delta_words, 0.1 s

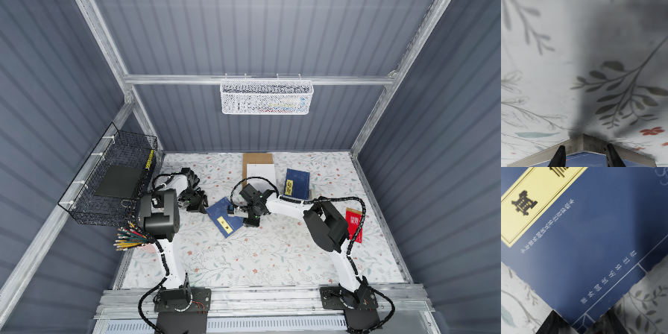R -21 898 403, -36 93 3, 10 0 99, 34. L -220 893 461, 36 93 -4, 12 0 99, 32. Camera 913, 0 78 63, 100 0 0

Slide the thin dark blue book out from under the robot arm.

R left 21 up 20 away 7 tipaway 3 ccw 1 tipleft 5 close 6 L right 20 up 7 near 15 tipnear 4 cw 1 tipright 5 close 4
